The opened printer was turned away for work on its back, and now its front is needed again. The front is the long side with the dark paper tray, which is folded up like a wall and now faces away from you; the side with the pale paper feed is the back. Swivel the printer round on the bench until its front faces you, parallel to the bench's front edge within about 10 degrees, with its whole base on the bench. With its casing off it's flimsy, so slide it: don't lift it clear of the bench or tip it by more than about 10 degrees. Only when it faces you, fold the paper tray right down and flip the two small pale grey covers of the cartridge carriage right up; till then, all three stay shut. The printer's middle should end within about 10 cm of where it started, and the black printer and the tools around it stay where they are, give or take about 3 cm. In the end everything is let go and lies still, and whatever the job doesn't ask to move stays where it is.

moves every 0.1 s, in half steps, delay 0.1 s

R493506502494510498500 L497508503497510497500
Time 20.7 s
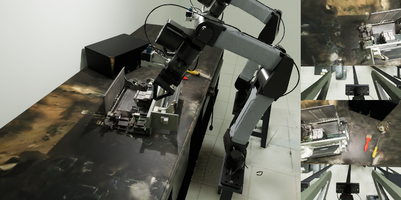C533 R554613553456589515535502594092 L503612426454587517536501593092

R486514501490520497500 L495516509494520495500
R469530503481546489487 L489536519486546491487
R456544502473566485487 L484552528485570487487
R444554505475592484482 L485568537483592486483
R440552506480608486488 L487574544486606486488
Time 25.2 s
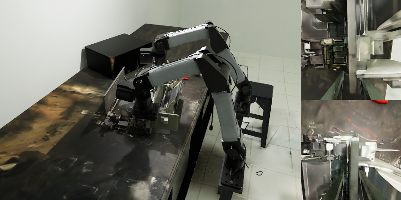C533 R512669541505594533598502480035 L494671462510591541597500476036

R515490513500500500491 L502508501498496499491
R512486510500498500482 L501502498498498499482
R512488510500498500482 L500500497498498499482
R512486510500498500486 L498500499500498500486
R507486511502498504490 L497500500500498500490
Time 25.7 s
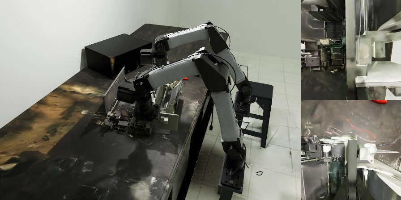C533 R513669541506594533598501479013 L495672462511591541597498477012

R507486511502498504494 L498500499500498500495
R507486511502498504494 L498500499500498500495
R507486511500498503494 L498500499500498500495
R507486511
R507486511
R507486511
R507486511
R507486511
R507486511
R507486511
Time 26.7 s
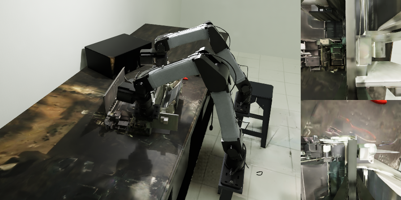C533 R513669541506594533598501479013 L495672462511591541597498477012

R507488511
R507488511
R507488511
R507488511
R507488511
R492478506502500510490 L496484505503500505490
R479470503504500517490 L491470511508502509490
R469456505505500522490 L488454514510502513490
R461444509507500529490 L483440520514502517490
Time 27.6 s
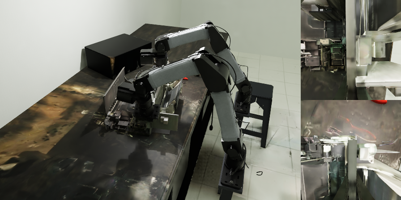C533 R513669541506594533598501479013 L495672462511591541597498477012

R455436509507500532490 L482432521517502520490
R450430510510500535490 L483424523519502521490
R448430509510498535490 L488426521519500521490
R445428509510496535490 L490428521517498520490
R443428509508492533490 L497428519517496520490
R440426509508490533490 L503428518517494520490
R435424508510486532490 L510430516519492518490
R435424505510484532490 L513430516519490518490
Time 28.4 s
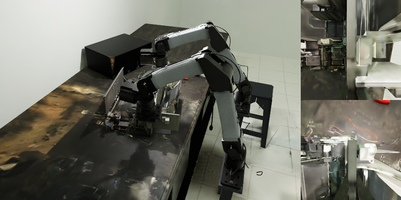C533 R511669541504594533599502484013 L497672462507591542599500484012

R432422506510484532490 L514432517517490517490
R431420504510484532490 L514432517517490517490
R431418502510484532490 L514434520517490517490
R428416502510484532490 L514434520516490519490
R428414499511482533490 L513434522516490519490
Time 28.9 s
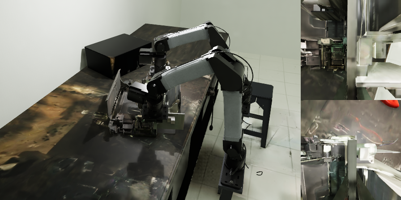C533 R508669541500594533600502494013 L503672460503590543600499495012

R427412496511482533490 L513434522516492519490
R429412495511484533490 L513434522516492519490
R427410493511484533490 L512434523517492520490
R427410490511482533490 L513436524517492520490
R428410489511484533490 L513436524516492519490
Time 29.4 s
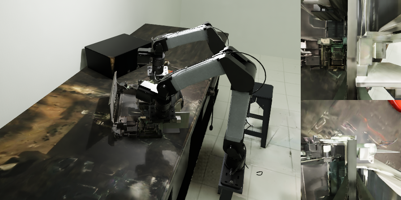C533 R505669540497594533600501506013 L508672460498590543600499507012

R429410487510484535490 L514436527514494520490
R429408485510484535490 L512436529514494520490
R428408483510484535490 L510436529516494521490
R426408479510484535490 L507436529516494521490
R426408476507482535490 L508436531516494521490
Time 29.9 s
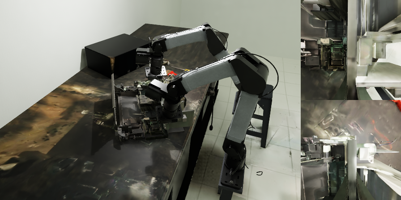C533 R501669539494594533599501517013 L514672460494590542598498518012

R428408476507482535490 L510436532516494521490
R428408473507482535490 L508436533516494521490
R428408471507482535490 L507436532516494521490
R428408468506482536490 L504436532516496521490
R428408465506482536490 L504434532516496524490
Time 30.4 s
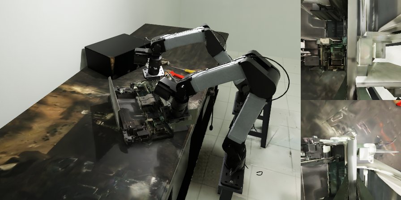C533 R498669538490594533596500528013 L520672461490590541596497529012

R429408463504482535490 L504434535516496524490
R426408461504480535490 L503434537516494524490
R427408459503480537490 L500434537516496524490
R427408456503480537490 L500432537516496524490
R428408452500480537490 L499432536516494524490
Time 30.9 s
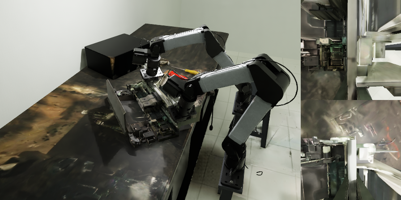C533 R495669537487593533593499538013 L526672462487591540592496540012

R425408449500480537490 L497432537518494525490
R425408447500478537490 L497432537518494525490
R424408444499478538490 L496432539518494525490
R426410442497478537490 L498432540516494524490
R427410441497478537490 L496432541516494524490
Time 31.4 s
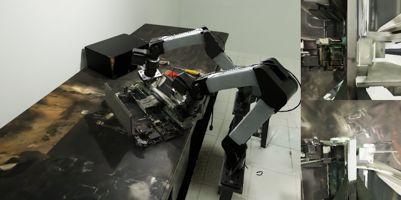C533 R491669534483593533588499548013 L530672464482591538587496550012

R427408438496478536490 L496432541519494524490
R425408434495476537490 L495432540519492524490
R426408432495478537490 L493430539517494523490
R431408433493480536490 L492430540517496523490
R432408435492482538490 L488430539519498524490
